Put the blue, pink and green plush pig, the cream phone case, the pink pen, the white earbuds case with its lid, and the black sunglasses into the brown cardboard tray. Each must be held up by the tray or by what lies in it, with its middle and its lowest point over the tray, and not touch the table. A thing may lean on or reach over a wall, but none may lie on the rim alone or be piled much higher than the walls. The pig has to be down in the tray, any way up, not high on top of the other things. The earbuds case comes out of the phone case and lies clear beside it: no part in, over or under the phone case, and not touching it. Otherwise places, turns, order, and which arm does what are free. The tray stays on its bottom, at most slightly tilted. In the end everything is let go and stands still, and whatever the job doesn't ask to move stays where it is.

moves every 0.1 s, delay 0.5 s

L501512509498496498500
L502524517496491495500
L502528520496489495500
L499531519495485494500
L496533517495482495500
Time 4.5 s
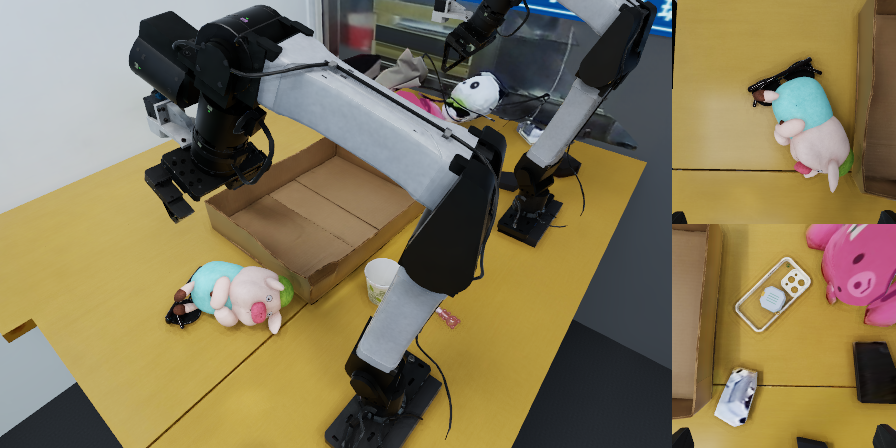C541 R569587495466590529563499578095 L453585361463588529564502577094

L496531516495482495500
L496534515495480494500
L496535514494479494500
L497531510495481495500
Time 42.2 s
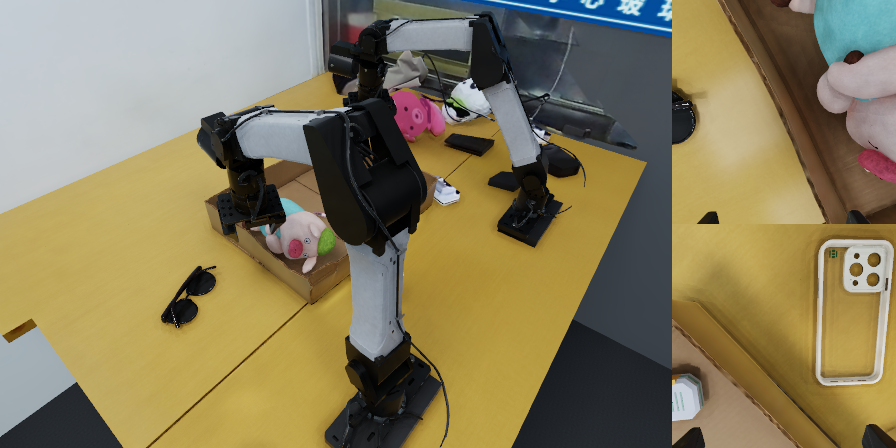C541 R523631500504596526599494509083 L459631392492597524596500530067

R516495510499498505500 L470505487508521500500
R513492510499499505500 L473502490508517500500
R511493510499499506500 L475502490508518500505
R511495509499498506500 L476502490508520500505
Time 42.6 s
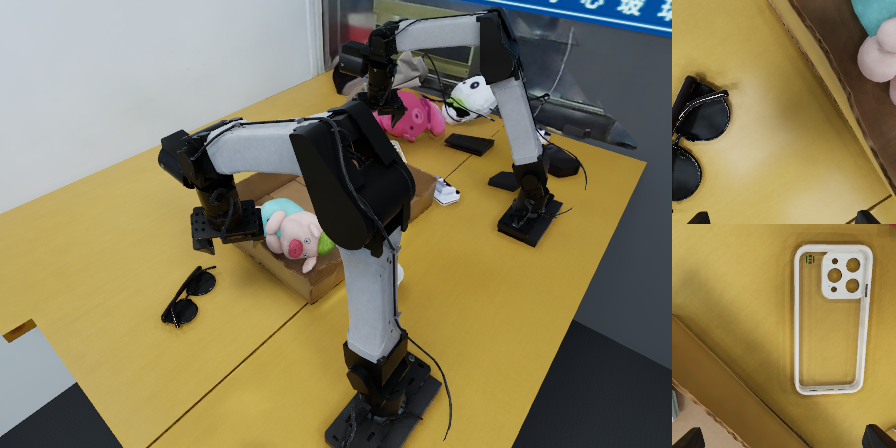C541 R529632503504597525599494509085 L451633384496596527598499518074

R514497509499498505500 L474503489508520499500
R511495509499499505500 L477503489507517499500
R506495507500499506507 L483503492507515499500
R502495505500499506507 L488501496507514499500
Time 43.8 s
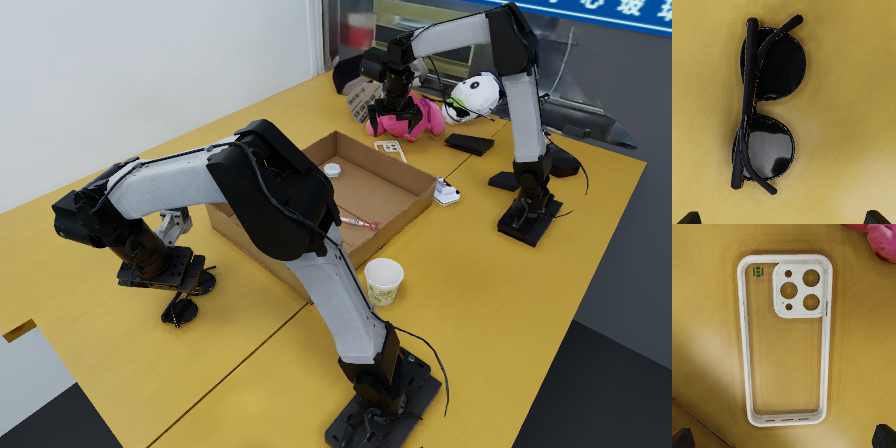C541 R540640508503598521600495508094 L428639367506595531599499483081

R500489502500499504500 L497499504506504498500
R499488502500500504500 L499499506506503498500
R499487502500500504500 L500498507506502498500
R498487502500500505500 L500499508506502498500
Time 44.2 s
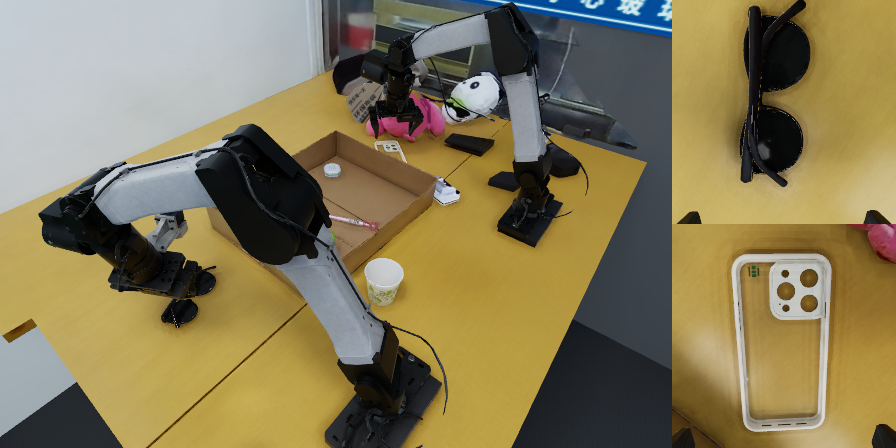C541 R541642508503598520600495508094 L426640365507595531598499479081

R499487502500500505500 L500499508506502498500
R499488502501499504500 L500498508506501498500
R498491502501499503500 L500499507506501498500
R498496500 L500499505504500498500
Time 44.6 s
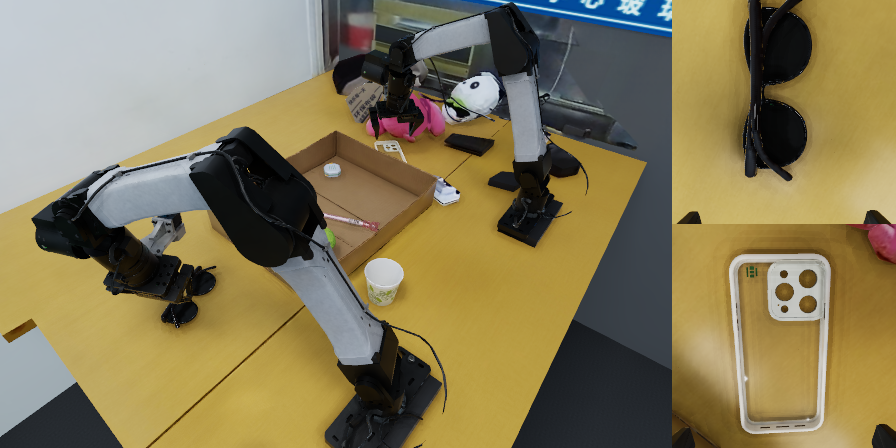C541 R541642508503598520599495509094 L425640365508595531597499477081

L500499503
hold
hold
hold
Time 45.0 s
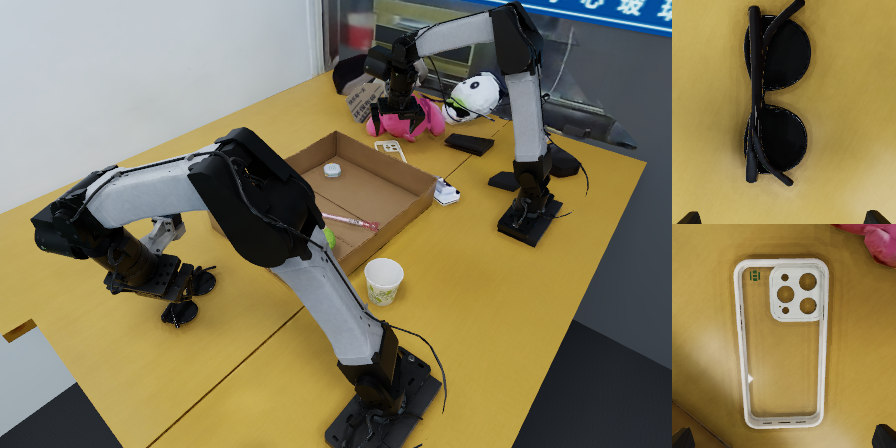C541 R541639509500598520600499509094 L425639366509594534597499476081

hold
hold
R500514504 L499515503500501500500
R500527506 L498529507
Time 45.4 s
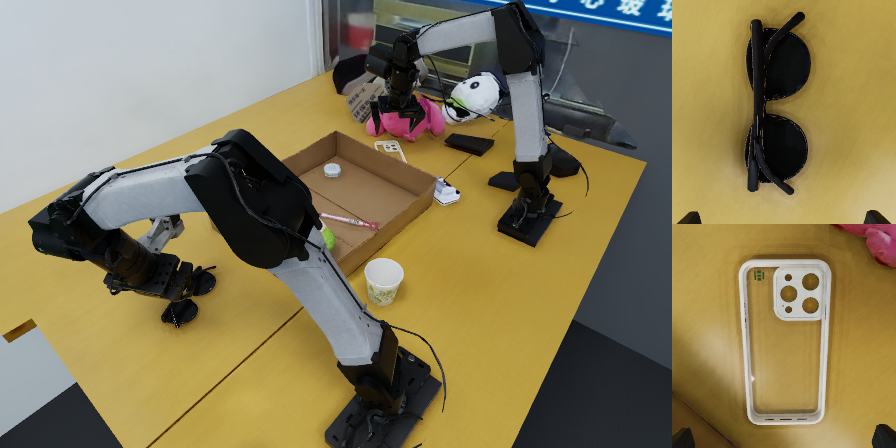C541 R541639509499598520600499509094 L425639367510593536597498476081

R501537508 L497540509500502500500
R503547508 L499547509
R502554509 L499545511
R501551507 L499536512500502503500
R500542505 L498527511500502504500
R499532504 L497522509500501503500
R500524503 L498517506
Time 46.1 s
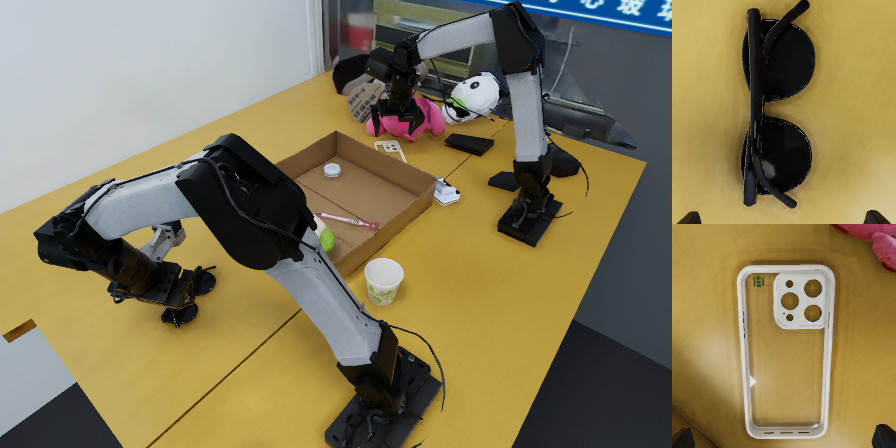C541 R541646511498598521600500509094 L425650367513593536597496476081

R502522501 L500515505
R504520499498500497500 L503512504
R505519497497500497500 L504509504
R506518496497500497500 L504508503
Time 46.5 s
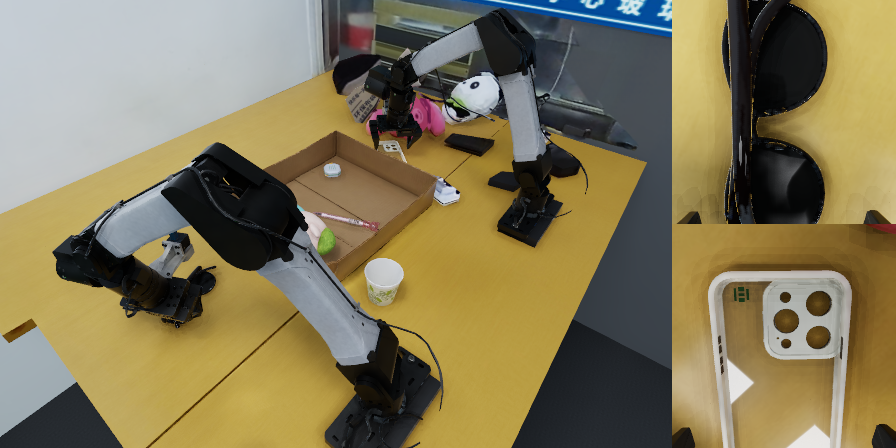C541 R541655513498598521600500509094 L425657369512593536597498474081

R506517496497500497500 L504508503
R507516496497500497494 L505508503499500500494
R507516496497500496494 L504507502499500500494
R506514496497500497488 L502504501500500500488
